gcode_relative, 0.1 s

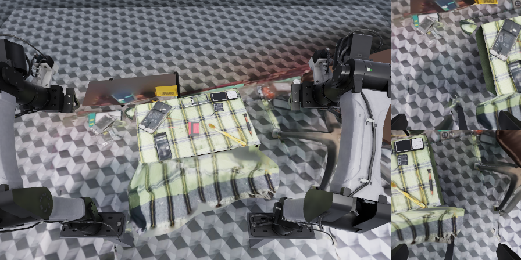R 276 -352 315, 49 1 -87, -1 -100 -1, 90. L 273 357 310, 47 0 -88, 0 -100 0, 92. Camera -156 -50 846, 53 2 -85, 1 -100 -2

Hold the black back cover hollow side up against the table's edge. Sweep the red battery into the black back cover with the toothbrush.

T1 G91 G1 X1.6 Y3.3 Z-5.9 A0.0 B0.0 C1.1 S79.6
T2 G91 G1 X0.1 Y-5.2 Z-6.5 A0.1 B-0.3 C0.8 S87.0
